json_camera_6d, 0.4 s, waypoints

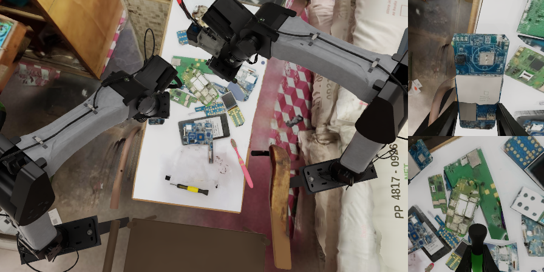R 36 -178 735, -30 7 95, 49 -85 21, 13. L -136 -77 795, 2 1 100, 100 -2 -2, 46. Camera 829, 1 -23 -97
{"right": {"position": [0.036, -0.178, 0.735], "rotation": [-0.820, -0.528, -0.223, 0.487, -0.847, 0.214], "gripper": 0.013}, "left": {"position": [-0.136, -0.077, 0.795], "rotation": [-0.018, -1.000, 0.014, 1.000, -0.018, -0.018], "gripper": 0.046}}

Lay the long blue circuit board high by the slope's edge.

{"right": {"position": [0.034, -0.168, 0.713], "rotation": [-0.721, -0.643, -0.259, 0.566, -0.761, 0.316], "gripper": 0.000}, "left": {"position": [-0.135, -0.093, 0.802], "rotation": [0.035, -0.999, 0.003, 0.999, 0.035, -0.020], "gripper": 0.032}}
